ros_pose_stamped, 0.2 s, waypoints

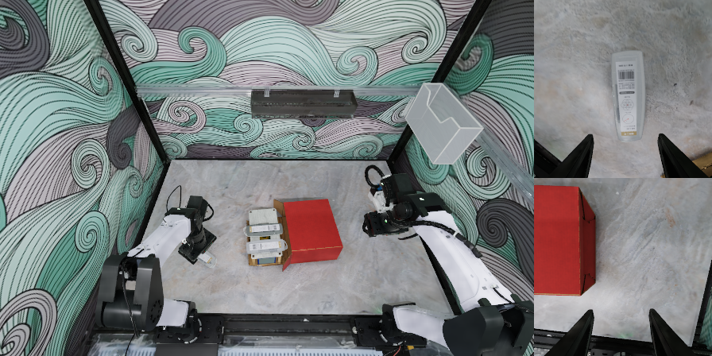R 260 -271 201, 33 4 -94, 13 -99 0, 57. L 228 307 73, 5 11 -99, 84 -54 -1, 66. Camera -122 68 884, 65 1 -76, 1 -100 0
right_pose: {position: {x: 0.2598, y: -0.2713, z: 0.2009}, orientation: {x: -0.983, y: -0.064, z: -0.170, w: 0.010}}
right_gripper: {position: 0.0575}
left_pose: {position: {x: 0.2278, y: 0.3070, z: 0.0725}, orientation: {x: -0.876, y: -0.478, z: -0.049, w: 0.035}}
left_gripper: {position: 0.0664}

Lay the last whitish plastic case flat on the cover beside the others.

right_pose: {position: {x: 0.2598, y: -0.2713, z: 0.2010}, orientation: {x: -0.983, y: -0.064, z: -0.170, w: 0.010}}
right_gripper: {position: 0.0582}
left_pose: {position: {x: 0.2378, y: 0.3153, z: 0.0694}, orientation: {x: -0.864, y: -0.497, z: -0.077, w: 0.040}}
left_gripper: {position: 0.0665}
